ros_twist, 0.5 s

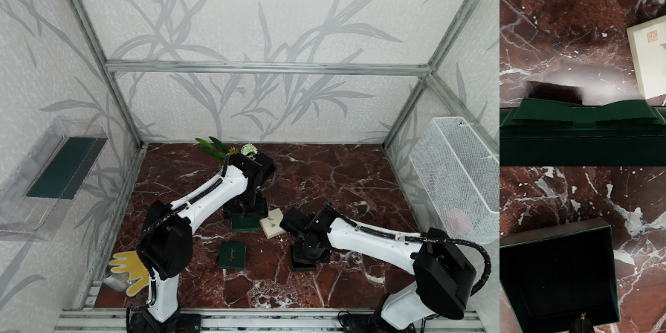R 185 -121 64, 8 -8 -99, -16 -98 6, 1. L 280 82 149, 0 1 -100, 8 -100 -1, 84. Camera -114 75 885, 63 -1 -77, 0 -100 1

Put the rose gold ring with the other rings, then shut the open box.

right_twist: {linear: {x: 0.000, y: 0.002, z: 0.000}, angular: {x: 0.00, y: -0.01, z: -0.01}}
right_gripper: {position: 0.000}
left_twist: {linear: {x: 0.000, y: 0.000, z: 0.000}, angular: {x: 0.00, y: 0.00, z: 0.00}}
left_gripper: {position: 0.082}
